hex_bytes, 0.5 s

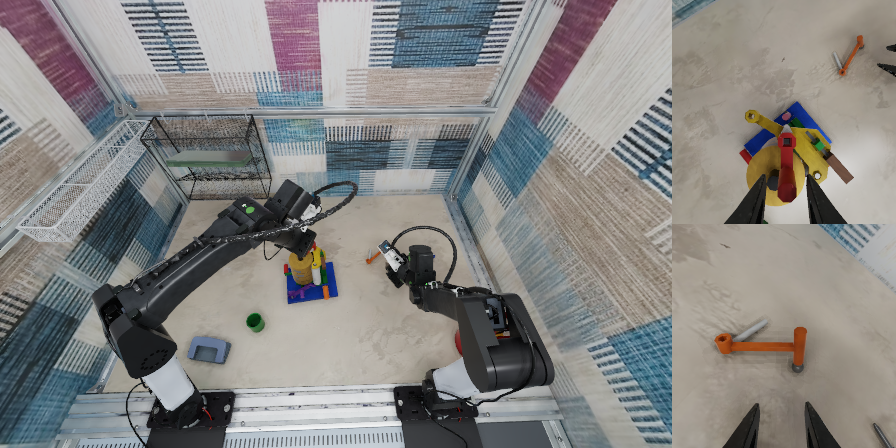R 179 741 432, -25 61 75, 77 -34 54, 31. L -87 561 387, 24 88 41, 86 1 -51, 29. Camera 794, -1 78 62, 100 1 0

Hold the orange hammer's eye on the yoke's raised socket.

7D68068557F57E27F5A58800800800800800800AD1
